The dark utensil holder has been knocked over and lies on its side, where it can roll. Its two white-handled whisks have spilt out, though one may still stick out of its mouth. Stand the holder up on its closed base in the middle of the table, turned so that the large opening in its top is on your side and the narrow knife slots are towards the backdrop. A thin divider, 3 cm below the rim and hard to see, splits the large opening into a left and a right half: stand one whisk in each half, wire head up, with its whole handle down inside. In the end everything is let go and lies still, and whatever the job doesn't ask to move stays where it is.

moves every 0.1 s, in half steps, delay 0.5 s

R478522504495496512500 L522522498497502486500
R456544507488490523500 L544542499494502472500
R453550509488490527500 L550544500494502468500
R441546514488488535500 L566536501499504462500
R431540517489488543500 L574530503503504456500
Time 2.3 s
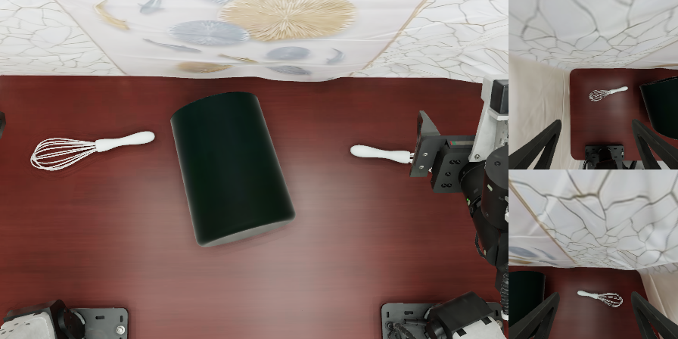C581 R565664297499555583600499502094 L413662298501587550600500500094

R437526517493490539500 L568524501503502460500
R433526519491488543500 L572524503503502456500
R429526521491488545500 L579524504505502452500
R437520519493490541500 L570518501505502458500
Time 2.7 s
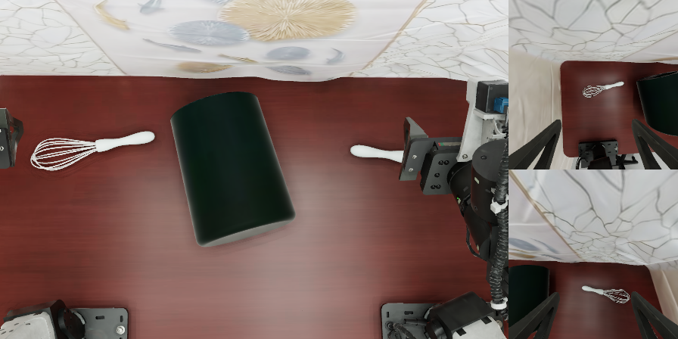C581 R561671297493561579600505506094 L417671297508590543600491500094

R435524521491488543500 L574518501503502454500
R433524523489488547500 L580518502505504452500
R445518520493490541500 L570512501503504458500
R443526520491488543495 L572516499503504454495
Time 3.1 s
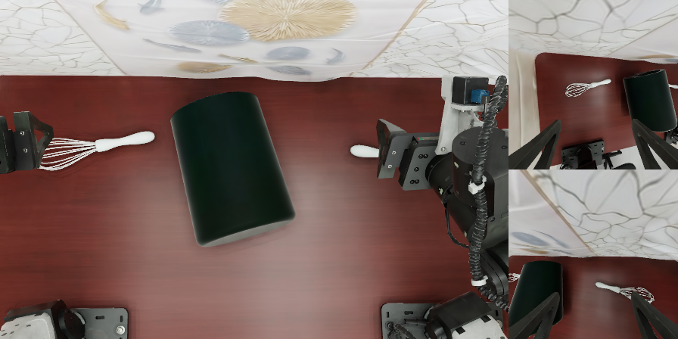C581 R553679298479566573597521510094 L425679296524589538596473501094

R439526520491486549495 L576516501502502448495
R451518520495488540500 L564510497503504456500
R449520518493486543500 L568506497501504452500
R447516518495484548500 L570504501502504448500
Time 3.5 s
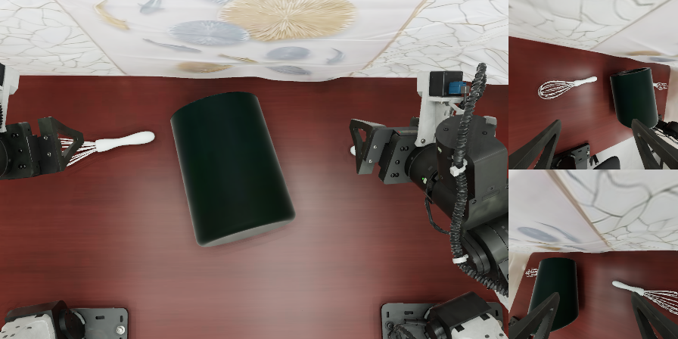C581 R545686300464567565592538512094 L434687295541585535590456503094

R443526516490482555500 L578516492498506440500
R445532510488480557500 L577516488495506436500
R442516508488478559500 L572508493497506434500
R444502508490478561500 L568504495497506434500
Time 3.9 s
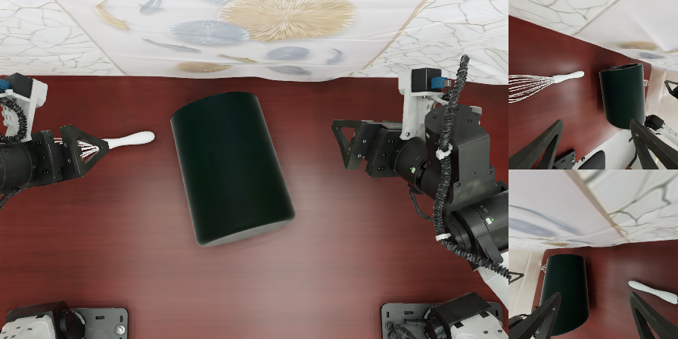C581 R538694301450565557584553512090 L442694294556577531580440506090

R445492510490476561500 L564504495497506432495
R446490508488476559500 L560504496495508432495
R444492506488474557495 L558506500498508442500
R442494504486474555495 L557504508503508452500
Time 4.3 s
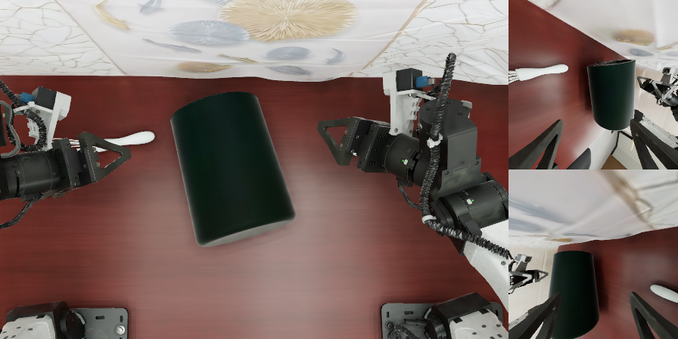C581 R532703302434558547570571510090 L450702291572564527564424509090

R456486501493478543500 L543490511507506463500
R462486495500484530500 L533484516510506473500
R465484492506488522500 L525480516511504481500
R467496490505490516500 L525486510507506485500
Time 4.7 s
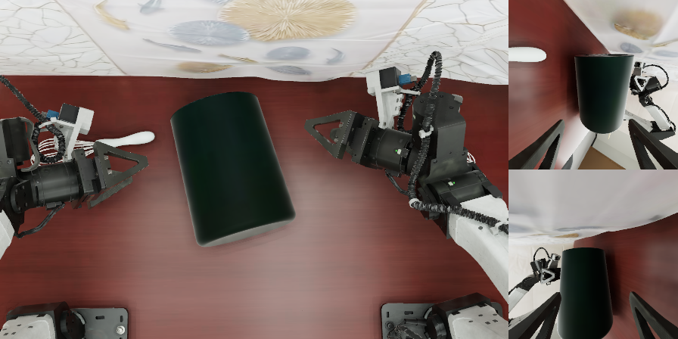C581 R525708303418544536549587505089 L458709289586544524541410516085

R467506488503492512500 L522492502505506490500
R473506488503492510500 L520494503503506490500
R477504492503494508500 L518496499503506492500
R482504495503496508500 L516498499501506492500
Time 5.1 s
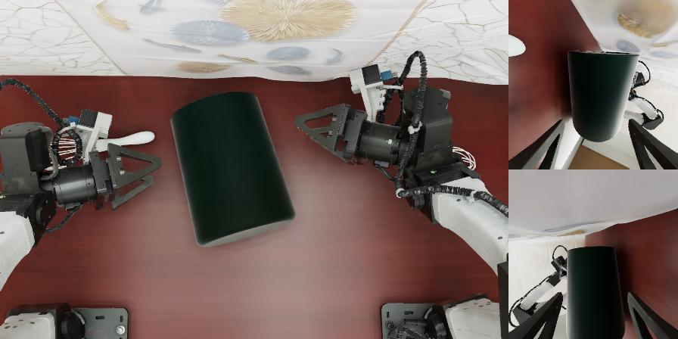C581 R520710304409532528533594501085 L464713290591532524529406517085

R481506493502496506500 L516498499502504494500
R481510493500496506500 L516500499502504494500
R483506493 L512500497502504496500
R490502497 L508498499
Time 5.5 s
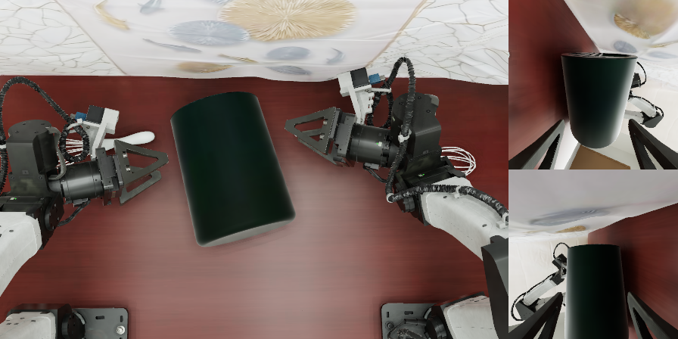C581 R516712303407528525529596502085 L466713291592529524526405515085

R494498496 L506496500
R494500498 L506496498
R496500496 L506496498
R496502496 L506496498
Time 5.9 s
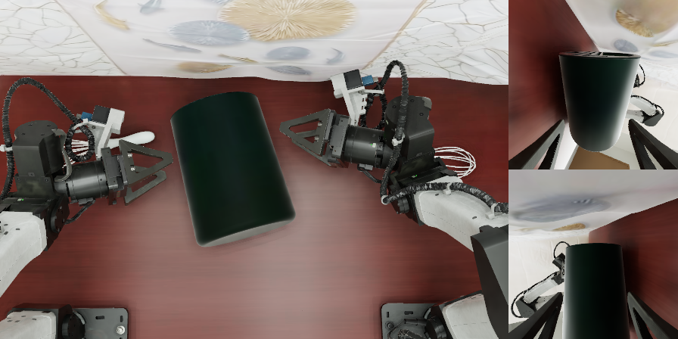C581 R514714303407526524528596502085 L468714291593528524525404515085

R496502496 L504498498
R496502498
hold
hold
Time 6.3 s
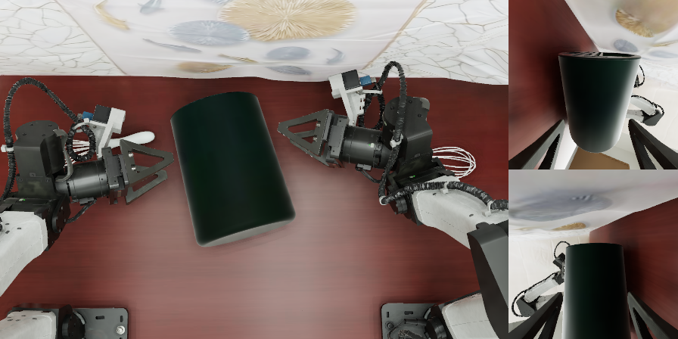C581 R513714303406525524527596503085 L468714292593528524525404514085

L502498498
L502498496
hold
hold
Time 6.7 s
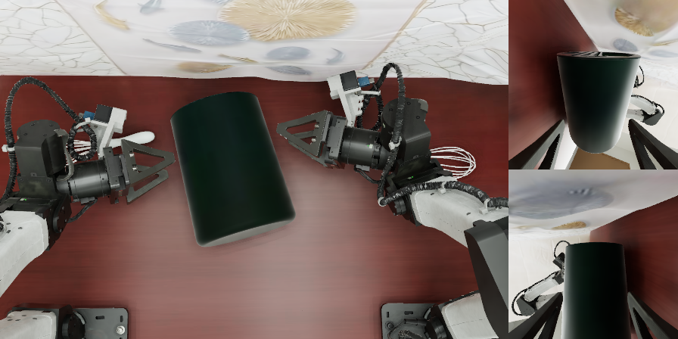C581 R513714302406525524526596503085 L468714292593527523525404514085

hold
R490504495 L512500499
R479508489 L520504503
R481508491 L518504503
R484506497 L515504511
R486502505504506500500 L511502515504494502500
R484500503504506500500 L513504517504494502500
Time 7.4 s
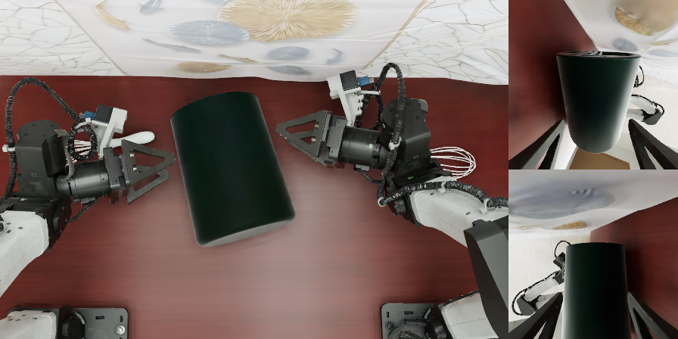C581 R513714302406524523526597503085 L469714291593527523524404514085

R488500505504506500500 L507506518502492504500
R490500507502506500500 L505506520502492506500
R488500507502506500500 L503506520504492506500
R486500505 L505508520502492506500
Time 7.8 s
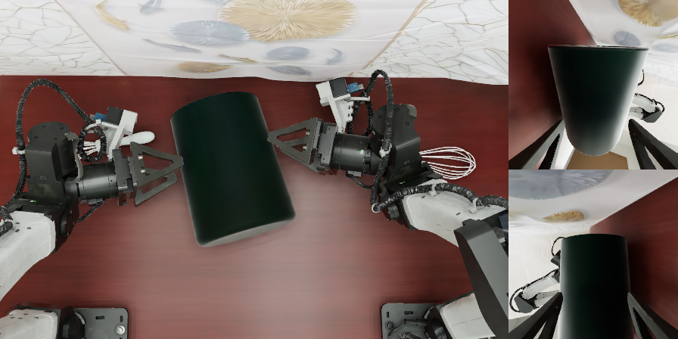C581 R509715299405525521526597503085 L472714290595525520523404514085

R486500505 L508506522502490506500
R493498509 L504504522504490506500
R494498506 L501502520504492506500
R494498504 L501502518506494504500
